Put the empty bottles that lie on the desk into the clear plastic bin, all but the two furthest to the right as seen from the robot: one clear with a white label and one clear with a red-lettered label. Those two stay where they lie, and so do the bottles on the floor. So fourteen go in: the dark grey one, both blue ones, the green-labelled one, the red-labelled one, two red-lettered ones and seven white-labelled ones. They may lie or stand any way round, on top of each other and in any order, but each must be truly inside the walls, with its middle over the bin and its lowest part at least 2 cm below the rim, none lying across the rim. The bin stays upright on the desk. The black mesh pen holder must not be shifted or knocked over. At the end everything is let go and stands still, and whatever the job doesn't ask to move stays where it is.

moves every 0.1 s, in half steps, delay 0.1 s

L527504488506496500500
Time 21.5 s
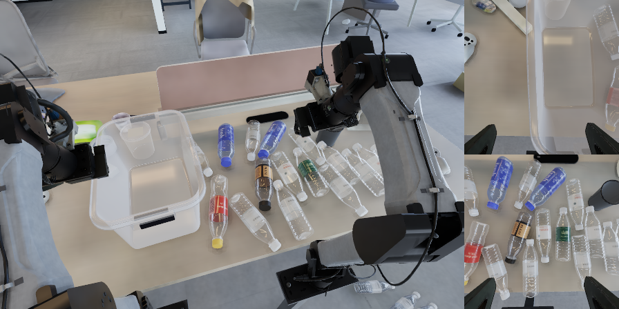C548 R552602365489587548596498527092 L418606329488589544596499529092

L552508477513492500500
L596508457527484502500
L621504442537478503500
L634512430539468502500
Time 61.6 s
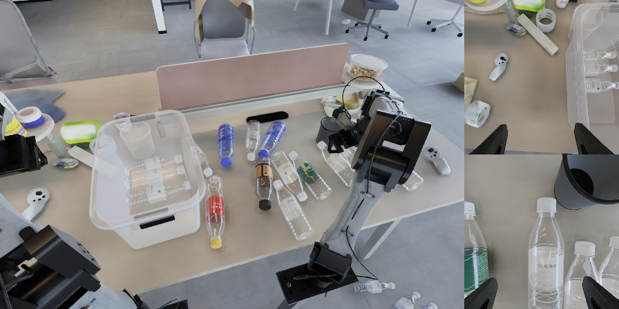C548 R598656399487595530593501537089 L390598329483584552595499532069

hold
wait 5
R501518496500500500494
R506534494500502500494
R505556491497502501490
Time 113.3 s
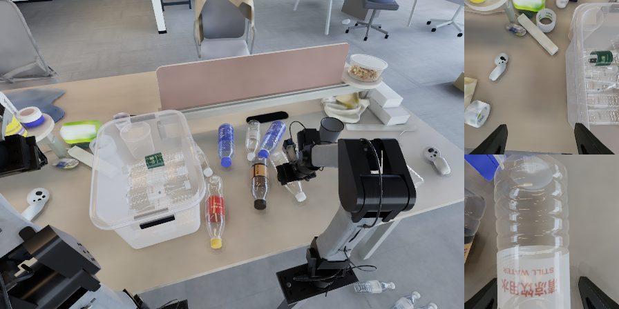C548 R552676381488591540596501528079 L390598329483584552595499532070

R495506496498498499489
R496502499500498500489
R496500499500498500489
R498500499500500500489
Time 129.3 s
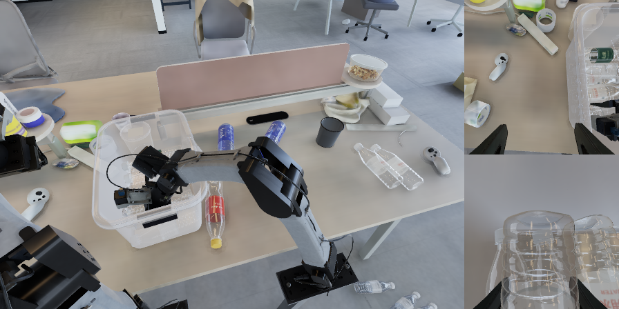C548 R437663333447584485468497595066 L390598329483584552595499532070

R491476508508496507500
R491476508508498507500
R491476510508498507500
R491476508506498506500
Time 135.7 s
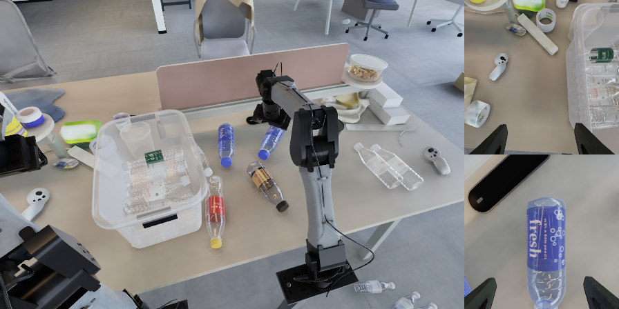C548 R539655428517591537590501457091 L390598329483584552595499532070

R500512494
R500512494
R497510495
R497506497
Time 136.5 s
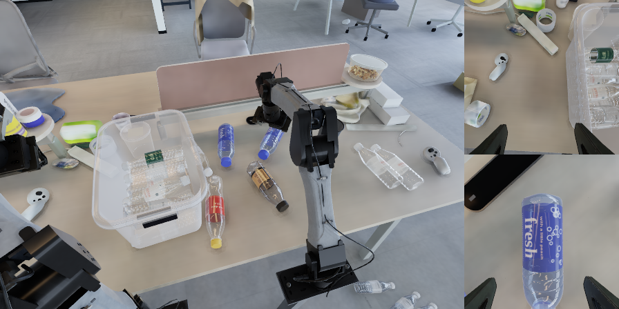C548 R540657427519592535590499456091 L390598329483584552595499532070

R497496501
R497496501
R497496501
R497496501
R497496501
R497496501
R501518503
R507542504
R508574496
R509590490494498500500
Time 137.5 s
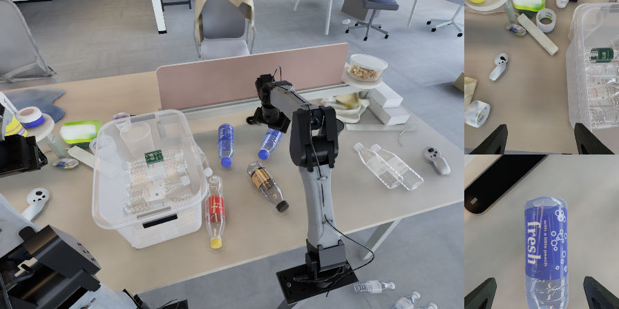C548 R539660429518591538590501456091 L390598329483584552595499532070

R509582490494498500500
R509572490494498500500
R509560492494498500500
R507550492494498500500
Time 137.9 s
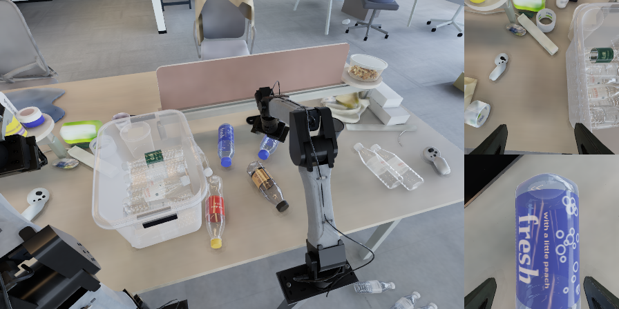C548 R540672429518591538590501456091 L390598329483584552595499532070

R507534492494498500500
R507524492494498500500
R506518494494498500494
R508516496496498499494
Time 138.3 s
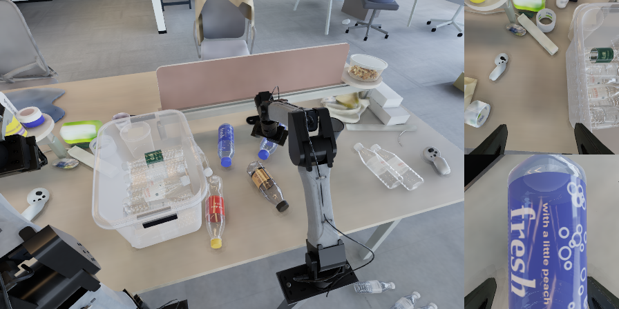C548 R540675428518591537590500456090 L390598329483584552595499532070

R508516496496498499489
R508514496496498499489
R506514496496500501489
R504510495496500501489
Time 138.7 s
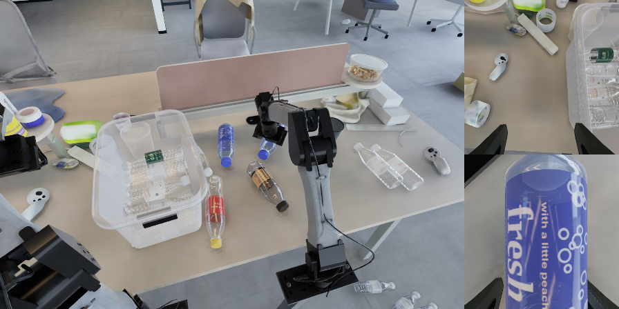C548 R540676428518591537590500456076 L390598329483584552595499532070

R501506496497500501489
R499500497498500499489
R499500497498500499489
R499500497500500500489
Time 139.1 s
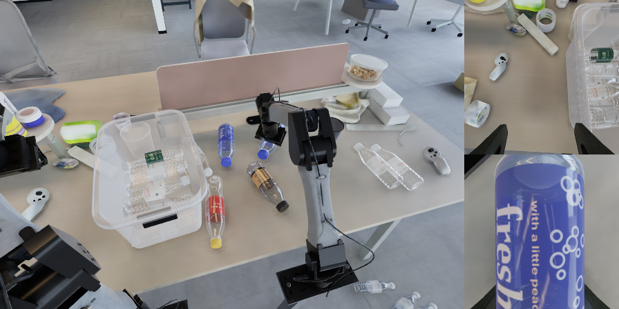C548 R541677428518591536590500456065 L390598329483584552595499532070

R499500497500500500489
R499500497498500499494
R495472496498498499494
R494444494500498500494
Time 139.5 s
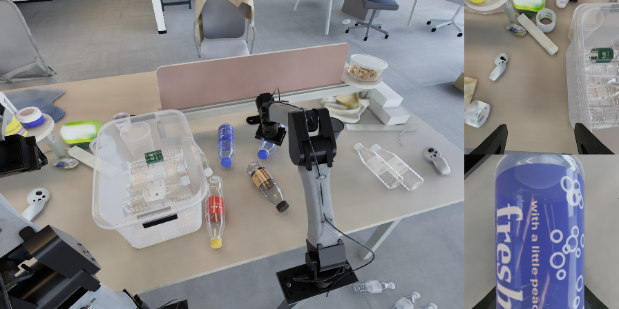C548 R541677428518592536590499456064 L390598329483584552595499532070

R472398489504492499504
R449356483509486499500
R424320476517478499500
R394294478529468501500
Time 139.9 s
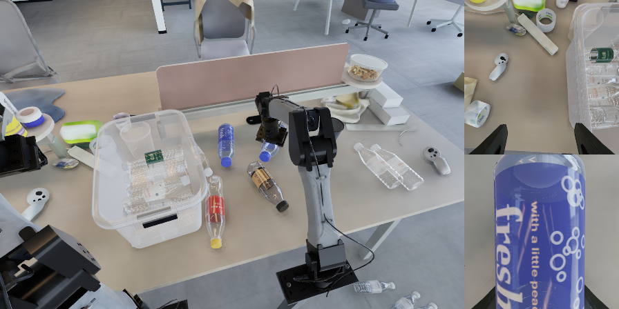C548 R540673420520595524591491459064 L390598329483584552595499532070

R382290468532464500500
R385302459530464499500
R389322452528464497500
R391334446528462497500
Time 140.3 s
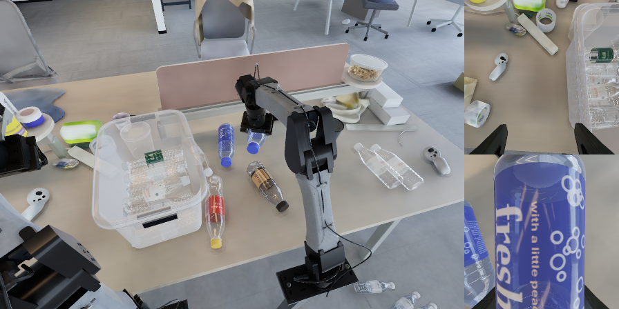C548 R522650411515594532597492478064 L390598329483584552595499532070

R391336440530460497500
R390334437532460500500
R389334433535458503500
R388340430536456505500
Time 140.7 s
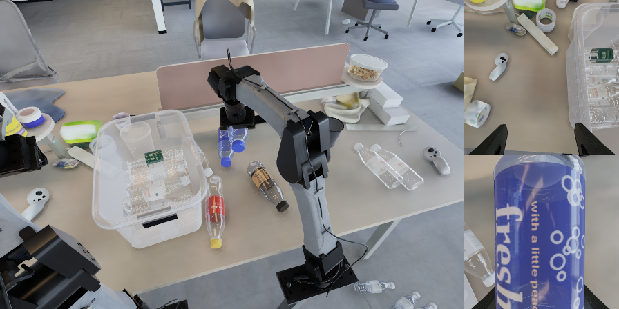C548 R500632399508591540599490503064 L390598329483584552595499532070

R388348424538454506500
R389352420539452508500
R388360416539448510500
R390366412540446513500
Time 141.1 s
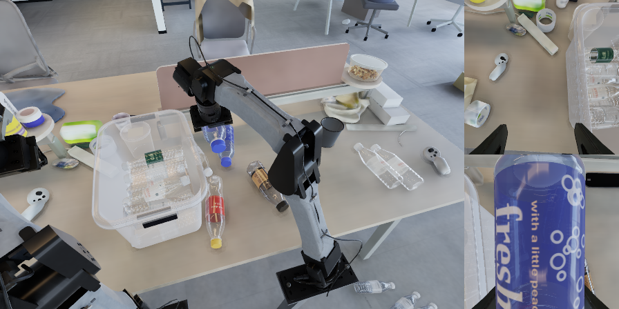C548 R482620387496587550596490527064 L390598329483584552595499532070

R384378410539442517500
R378386410538438519500
R379414413529436514500
R380440415524432510500
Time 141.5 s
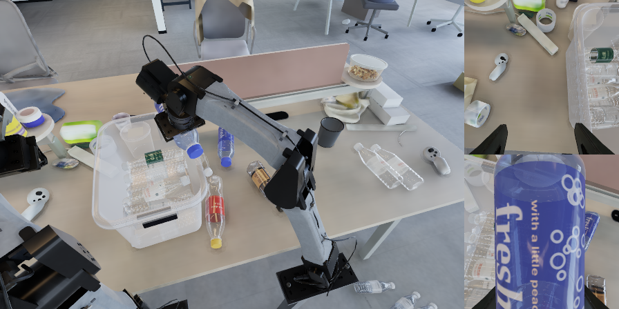C548 R460611373474579556583488555064 L390598329483584552595499532070

R386478430515428505500
R395520441506424496500
R413574457500414481500
R422604469498404474500
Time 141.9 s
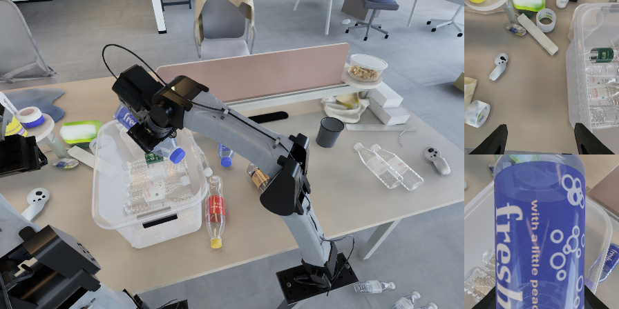C548 R444611364456576547559485580064 L390598329483584552595499532070

R446616478498396472500
R465620493501392471500
R482606505505400478500
R486592504507408483500
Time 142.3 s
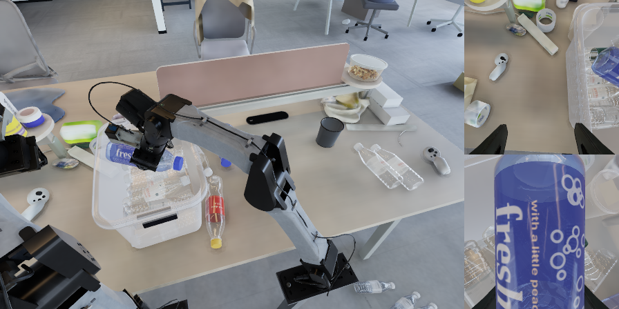C548 R437634362455587521512482598064 L390598329483584552595499532070

R487558496507424492500
R487540494507440498500
R484518499507458504500
R484504503506472508500
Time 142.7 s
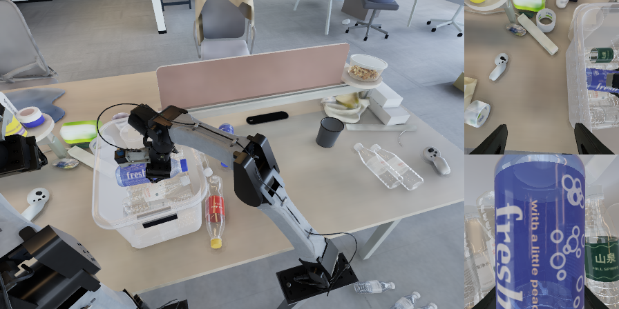C548 R438649363460591506476483596064 L390598329483584552595499532070

R484496503505484510514
R487494502502490507514
R492494499501494504509
R492490499500496506500
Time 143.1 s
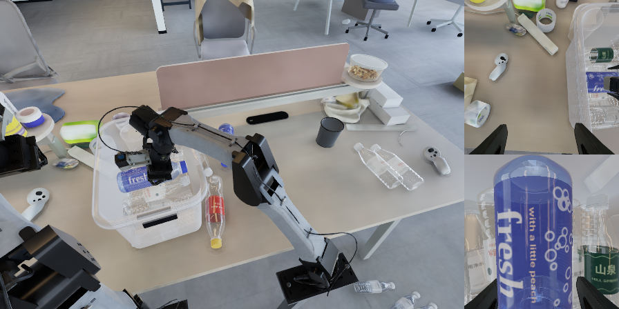C548 R437651363458591504468481593076 L390598329483584552595499532070

R492488499500498506500
R494486500500498506500
R494488500
R495488503
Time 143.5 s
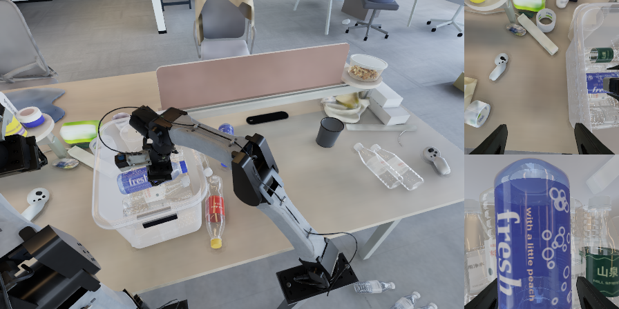C548 R436651363458591504467481592077 L390598329483584552595499532070

R497490501
R499490502
R499492502
R499492502
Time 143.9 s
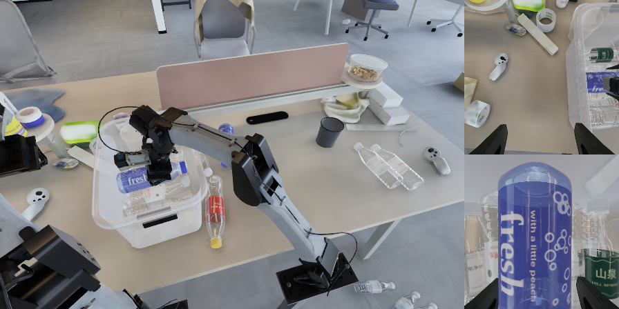C548 R436650363457590503467481592077 L390598329483584552595499532070

R501492503
R501492503
R500492500
R500492500
R500494500
R500494500
R500494500
R500494500
R500494500
R500494500
R508468496499502502500
R515442492
R542402493499512504500
R559364498503520511500
R585348502500530513515
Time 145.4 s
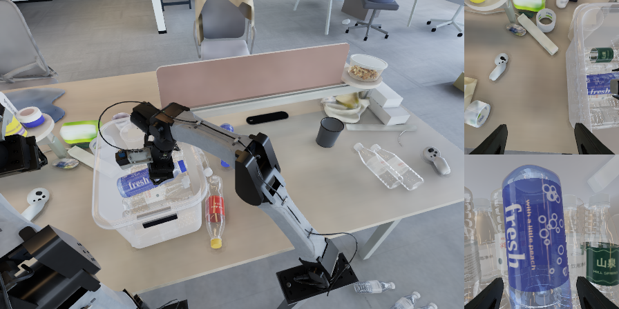C548 R440644362458591503468483593077 L390598329483584552595499532070

R609360506494538506515
R623396508484544499508
R628426514477548495500
R631450517472554495500
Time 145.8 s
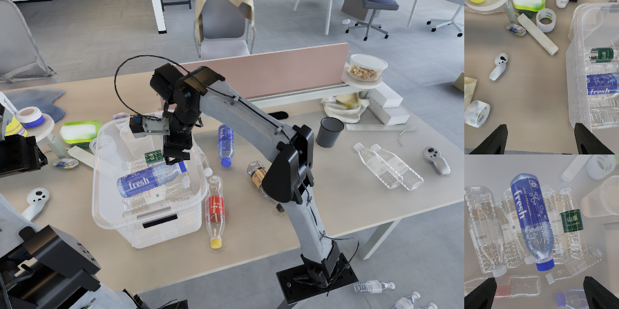C548 R461619363457590508490486598091 L390598329483584552595499532070

R633456518473558500500
R639486511473564504500
R639520505472568503500
R632562502476570503500
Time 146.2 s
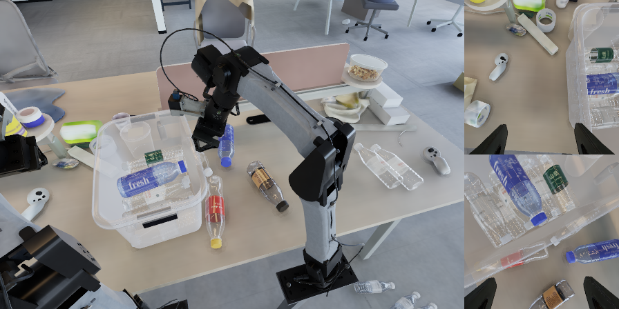C548 R483613367459590512518495598091 L390598329483584552595499532070

R625588504478572503500
R619610503483572501500
R616618504486572498500
R615624503489570494500
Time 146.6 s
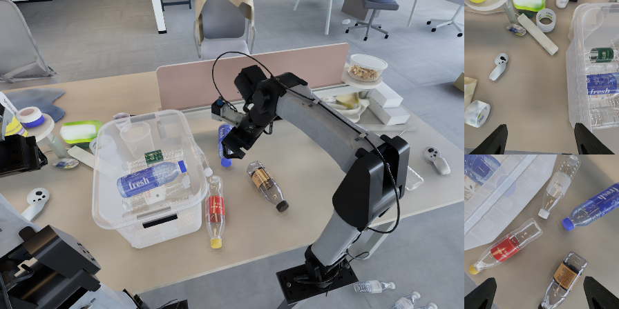C548 R506628368462589523556503583091 L390598329483584552595499532070

R614628505492570493500
R604620504492566491500
R594610501493560489500
R575588501493550489500
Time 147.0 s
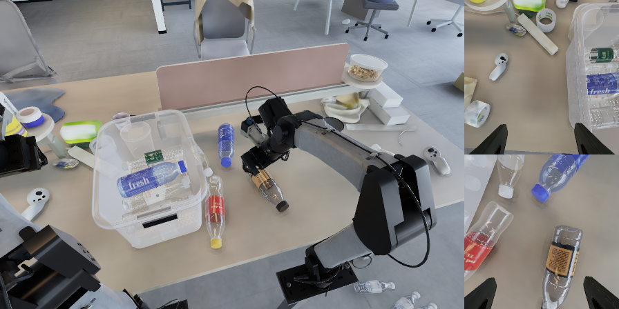C548 R521647370471590533580503560091 L390598329483584552595499532070

R563572501494542492500
R540544500496528492500
R526526498496516494500
R515512500497510495500
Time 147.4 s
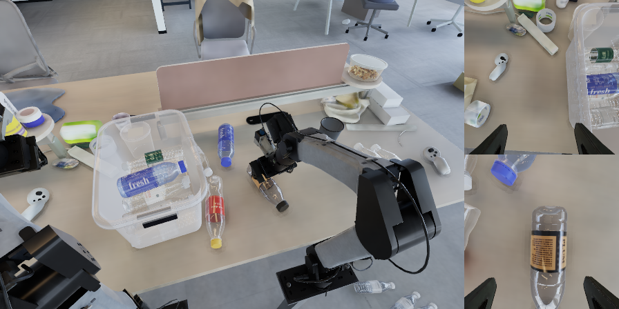C548 R528654370478591536588502548091 L390598329483584552595499532070

R510510501497508495500
R509512499497506495500
R509512499497506495500
R507512498497504495500
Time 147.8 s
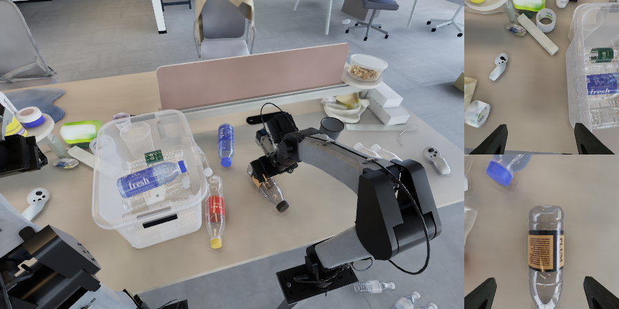C548 R528654370480591536589502546091 L390598329483584552595499532070

R504510499
R503508499
R501508498
R499508497
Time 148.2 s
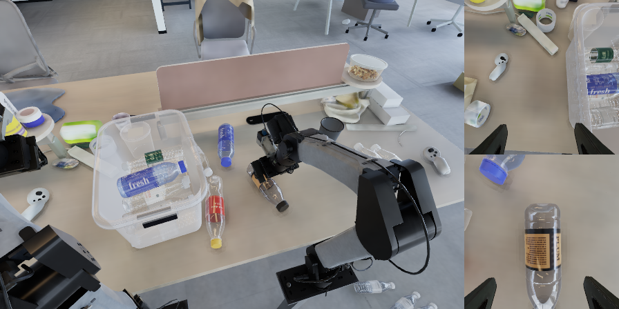C548 R529655370482591537590500544091 L390598329483584552595499532070

R498506499
R498504499
hold
hold
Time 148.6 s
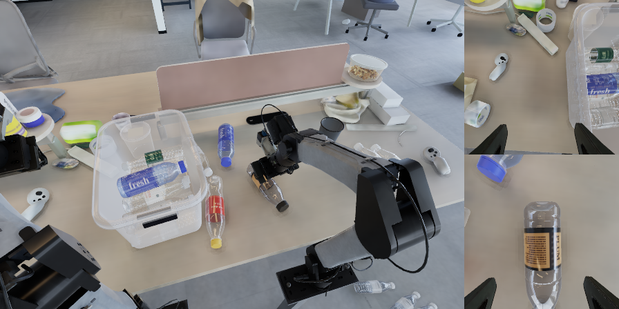C548 R530656370482592536590500544091 L390598329483584552595499532070

hold
R503526499
R505550497
R506580489
R506594489
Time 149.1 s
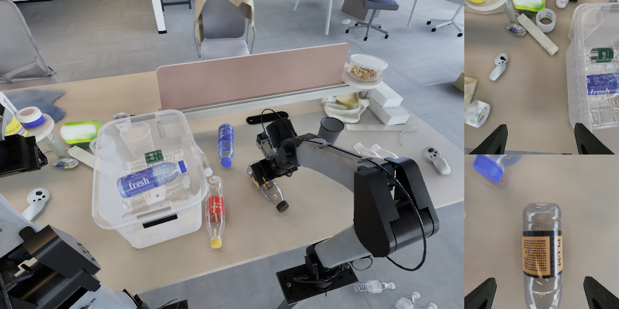C548 R529660370481591538590500544091 L390598329483584552595499532070

R506584489
R506568489494498500500
R504546495
R503536497
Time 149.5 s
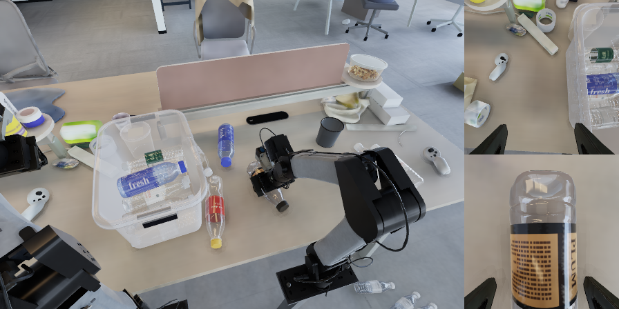C548 R530674369482591536590500544091 L390598329483584552595499532070

R503522497
R504510495
R504502499500498500494
R502500501500498500494
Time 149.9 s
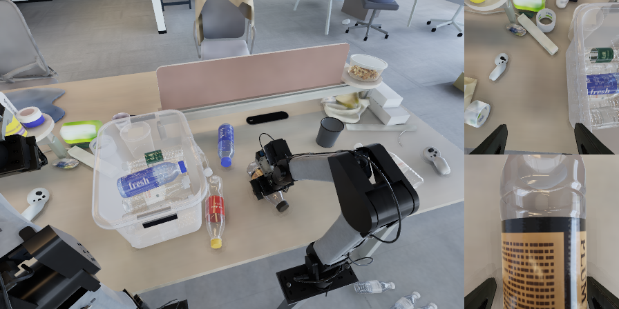C548 R530677369482592535590500544090 L390598329483584552595499532070

R502500501500498500489
R502500501500498500489
R502500501500498500489
R502500501500498500489
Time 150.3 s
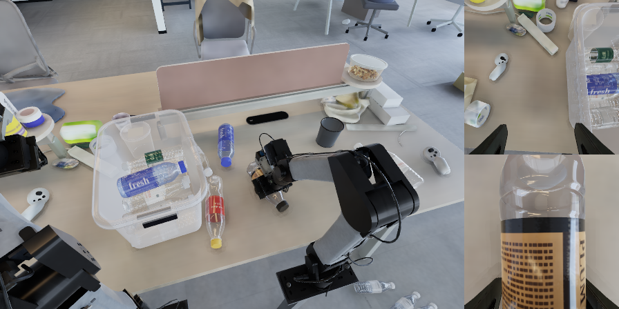C548 R530677369482592536590500544076 L390598329483584552595499532070

R500500500499500502489
R498500499499500502489
R498500499499500502489
R498500499499500502489
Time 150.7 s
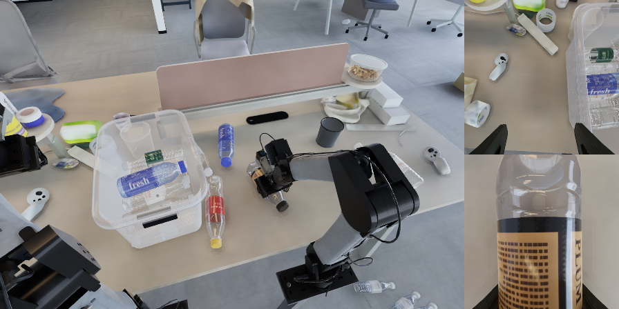C548 R531677369483592536590500544062 L390598329483584552595499532070

R498500499499500502489
R498500499499500502489
R498502499500500500494
R496472499500500500494
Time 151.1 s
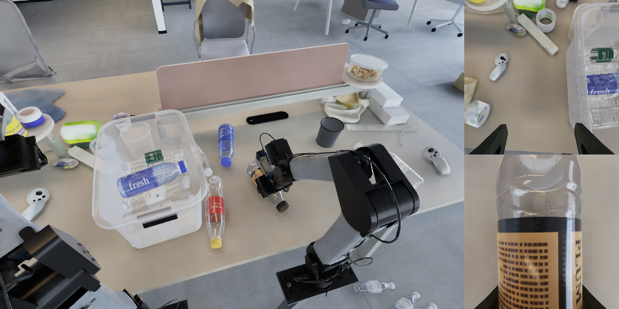C548 R530677369482592536590500544061 L390598329483584552595499532070

R494444498500500500494
R477390501503500503504
R456348507509500505500
R429318519518500510500
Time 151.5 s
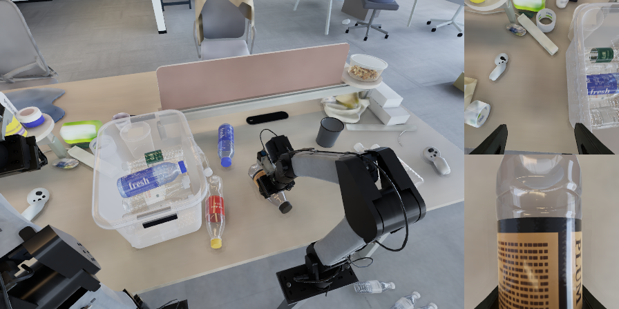C548 R531671365484595528589502545061 L390598329483584552595499532070

R412312518522502511500
R406324505517504512500
R406332497515508511500
R401338493515508511500
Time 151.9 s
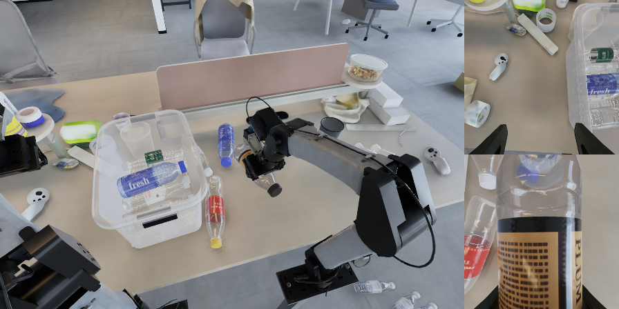C548 R517645364478593530587505549061 L390598329483584552595499532070

R397346492514508509500
R392362488512508508500
R389370485512508508500
R380380480514504509500
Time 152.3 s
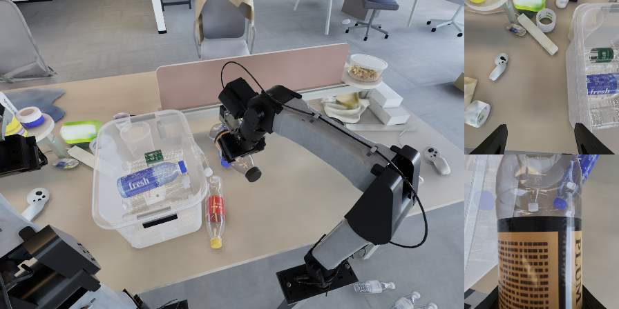C548 R496620360473591532586507551061 L390598329483584552595499532070

R375388479518502510500
R364410473520496511500
R359428467520490509500
R359464463522478505500
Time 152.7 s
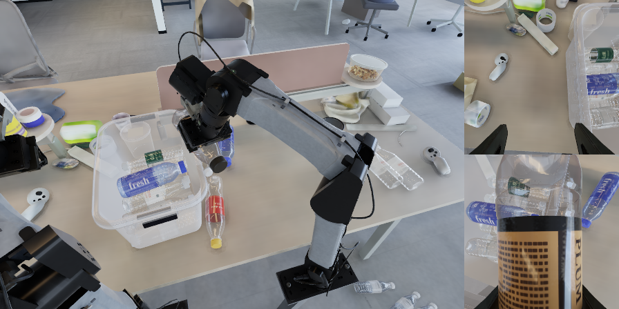C548 R475607355466588535582509557061 L390598329483584552595499532070

R359494461523468501500
R377530465522450490500
R390550469524436485500
R420570474526418477500
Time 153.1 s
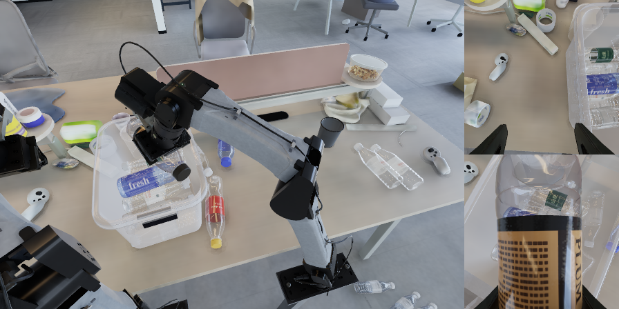C548 R452611349460586533568504573061 L390598329483584552595499532070

R437582473527404475500
R467598471530394472500
R484610472531388470500
R502596473531394476500
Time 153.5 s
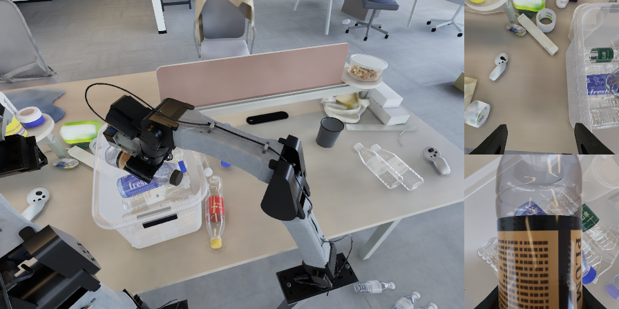C548 R442632346459589522523486596061 L390598329483584552595499532070

R503560478529402488500
R510532489526422498500
R510512495522436503500
R508494496517456507500
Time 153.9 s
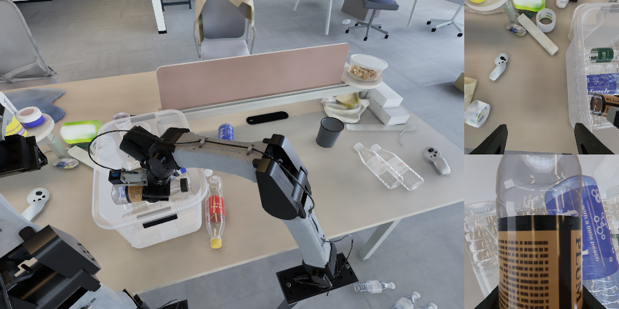C548 R442648344459590513483478596061 L390598329483584552595499532070

R503488497512468508500
R503478497508482507514
R505476497507490504512
R506476496503494503507
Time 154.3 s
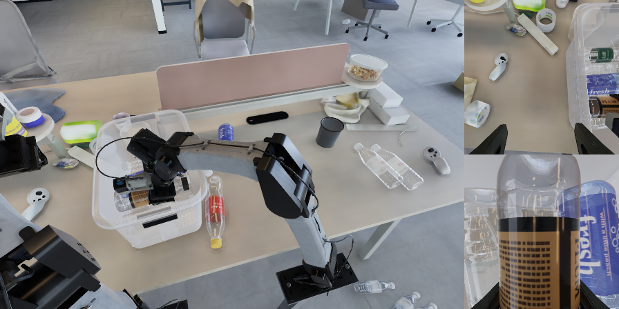C548 R442650345455589511469473591068 L390598329483584552595499532070

R506482494
R506480494
R506482494
R506482496
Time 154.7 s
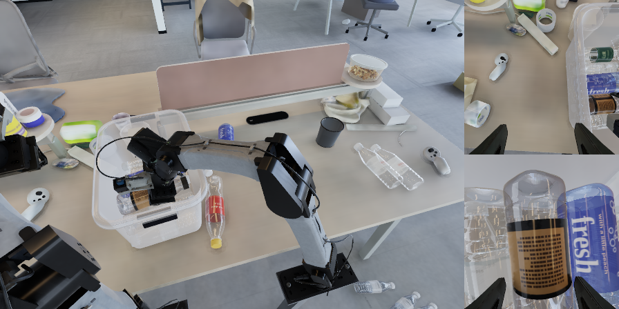C548 R442649345454588511468473591072 L390598329483584552595499532070

R503484497
R503486499
R500488500
R500492500
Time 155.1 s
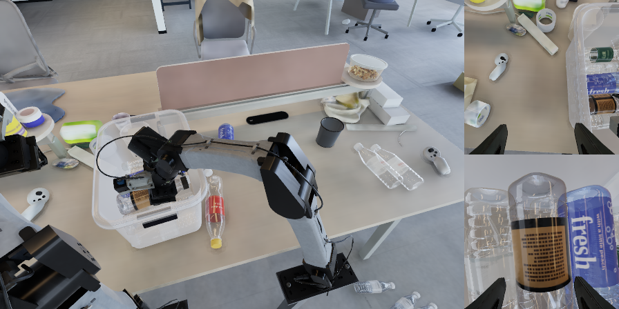C548 R442648344454588510467472590072 L390598329483584552595499532070

hold
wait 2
R506470500500502500500
R515440500497504501500
R532394531494512506500
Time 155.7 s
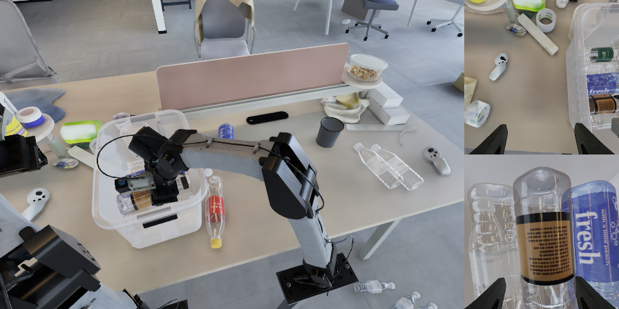C548 R445648343457590509466475591072 L390598329483584552595499532070

R546360561490520511500
R562354594484532516520
R571364605482538517520
R578392609479544519510
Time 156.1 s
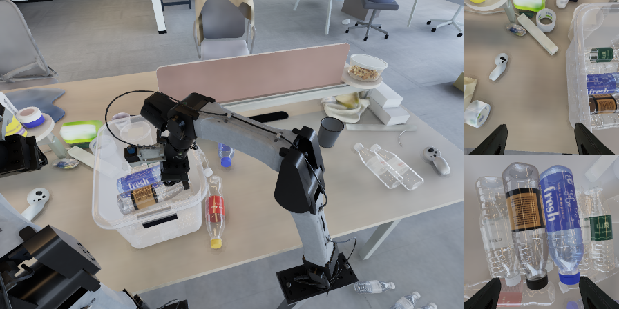C548 R456628353459591507478482596087 L390598329483584552595499532070

R579416614477550520500
R582460623474562517500
R581492633470572516500
R574542637469586511500
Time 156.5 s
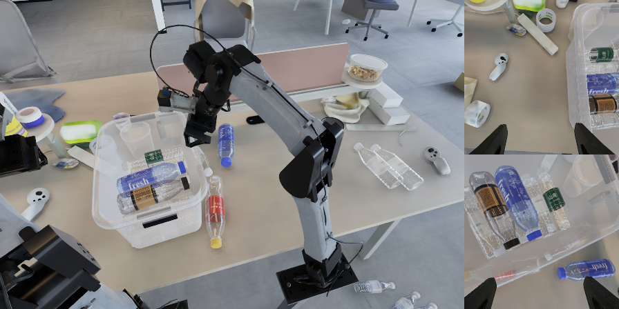C548 R474610372452586514509489599091 L390598329483584552595499532070

R567574639468596507500
R551612634470606503500
R548644633472614497500
R544674625472620489500
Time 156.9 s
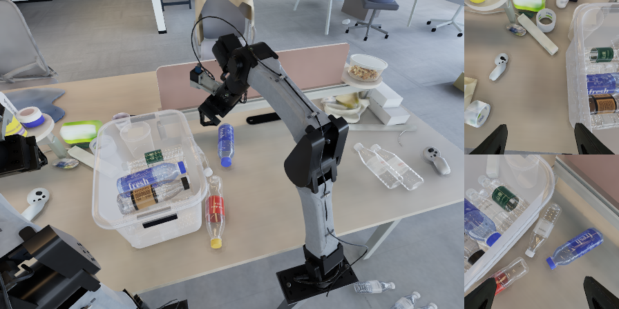C548 R484615393454584528554501584091 L390598329483584552595499532070

R543690621475624486500
R540684610480620485500
R540674599484614484500
R533640580490596486500
